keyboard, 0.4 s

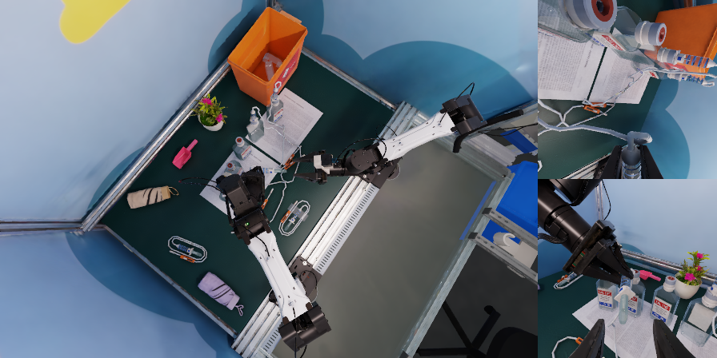R 90 704 164, -100 5 0, 0 -2 100, 40. L -35 729 158, 16 64 75, 0 -76 65, 17. Camera 941, 0 98 18, 100 0 0

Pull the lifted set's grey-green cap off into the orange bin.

R> a22 f1 s1 x1 L> f1 x17
